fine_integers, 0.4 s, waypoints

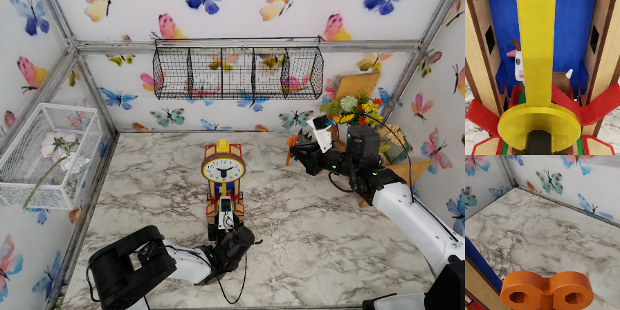R 391 -115 289, 61 72 -32, 69 -69 -23, 7. L 307 83 104, 97 5 -25, 5 -100 -1, 17. Camera -120 62 867, 65 0 -76, -1 -100 0
39062,-11512,28949,-20468,-6614,-13045,718,30657,8304,10408,-24560,-505,-18940,1729

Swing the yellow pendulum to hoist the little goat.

39061,-11510,28943,-20492,-6629,-13024,0,30747,8360,10650,-24740,-424,-18988,1676
